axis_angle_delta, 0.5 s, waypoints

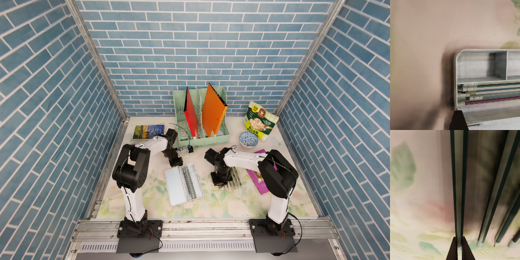R 197 -85 21, -20 -1 -98, 16 -99 -2, 5. L 318 131 39, -6 -40 -92, -94 -29 18, 0. Camera -123 64 885, 64 -2 -77, -1 -100 1

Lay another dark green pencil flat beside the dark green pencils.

right position: -0.5 -0.6 -0.3; rotation: -0.74 0.67 -0.05 1.4; gripper: 0.0
left position: -0.3 0.4 -1.0; rotation: 0.84 0.55 0.06 1.8
